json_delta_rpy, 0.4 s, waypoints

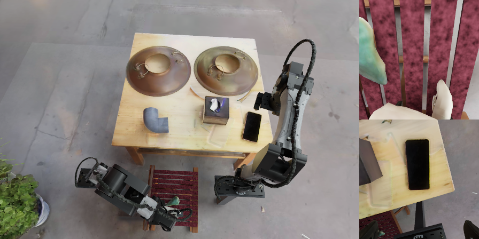R 251 -378 705, 19 -6 -98, -30 -95 0, 93. L -114 45 338, 4 -9 -99, -100 -1 -4, 37. Camera -193 -42 1437, 47 2 -88, 5 -100 1

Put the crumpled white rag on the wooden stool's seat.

{"right": {"rotation": {"roll": 0.0, "pitch": -0.1, "yaw": -0.1}, "grip": 1.00}, "left": {"position": {"x": -9.2, "y": -10.2, "z": -4.9}, "rotation": {"roll": -2.2, "pitch": 2.6, "yaw": -1.1}, "grip": 0.00}}
